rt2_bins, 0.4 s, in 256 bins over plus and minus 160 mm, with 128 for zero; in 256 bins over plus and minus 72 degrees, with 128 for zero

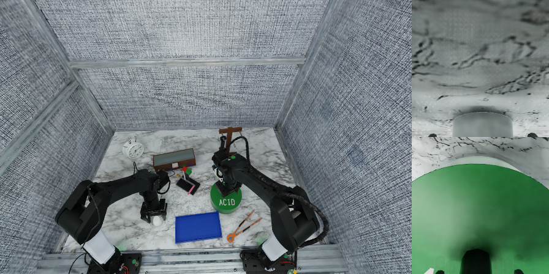R 253 -164 91, 1 0 -100, 48 -88 0, 50. L 161 162 22, -40 -4 -91, 13 -99 -1, 65. Camera -61 -66 846, 66 -1 -76, -3 -100 -1

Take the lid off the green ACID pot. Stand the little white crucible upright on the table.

0 128 128 127 128 128 128 118 128 128 128 128 128 128 79
